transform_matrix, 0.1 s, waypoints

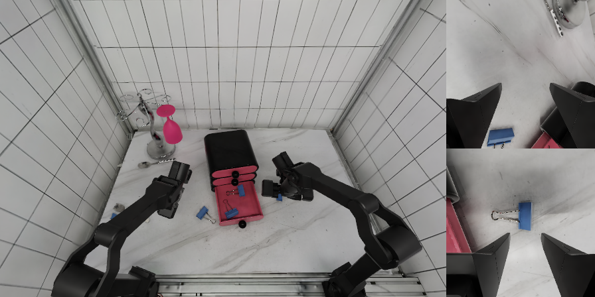R 322 -183 61, 20 -2 -98, -12 -99 0, 43. L 333 242 86, 51 13 -85, 82 -37 43, 67. Camera -41 58 802, 64 0 -77, 0 -100 0
right matrix: 0.971 -0.122 0.205 0.322 -0.120 -0.993 -0.022 -0.183 0.206 -0.003 -0.979 0.061; gripper: 0.043
left matrix: 0.255 0.824 0.506 0.333 0.922 -0.365 0.130 0.242 0.292 0.434 -0.852 0.086; gripper: 0.067

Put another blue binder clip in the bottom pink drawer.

right matrix: 0.972 -0.123 0.203 0.322 -0.121 -0.992 -0.023 -0.183 0.204 -0.002 -0.979 0.046
left matrix: 0.257 0.827 0.501 0.333 0.920 -0.367 0.134 0.243 0.295 0.427 -0.855 0.086
